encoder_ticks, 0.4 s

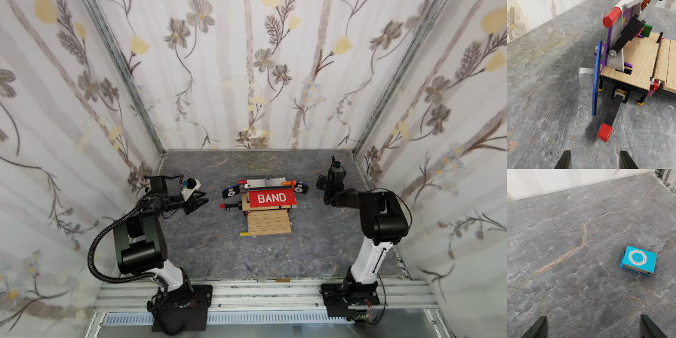R joints 3 109 54 21 14 12, 491 -326 64, 80 -21 -56, -27 -96 -3, 66. L joints 19 93 52 -25 65 63, 346 261 131, 42 -81 -40, -88 -47 3, 35. Camera -127 63 893, 64 -2 -77, -1 -100 1
2081,3293,2664,2289,2209,2183,66,2262,3111,2639,1769,2790,2763,35

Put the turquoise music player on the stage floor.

2085,3444,2839,2199,2439,2340,72,2259,3093,2639,1766,2805,2769,36
